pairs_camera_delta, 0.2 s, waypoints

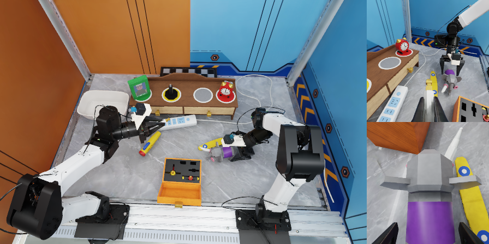R 202 129 927, -62 52 59, -18 -82 54, 74. L -81 4 792, 93 -20 29, 34 77 -55, 12. Camera 905, -2 -54 -84

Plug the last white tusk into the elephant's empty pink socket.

R: position x=+0 y=+0 z=+0 rotation rx=+0.3 ry=+0.1 rz=-0.1 grip=-40 | L: position x=+2 y=+2 z=+2 rotation rx=+0.0 ry=+0.3 rz=+0.1 grip=-12
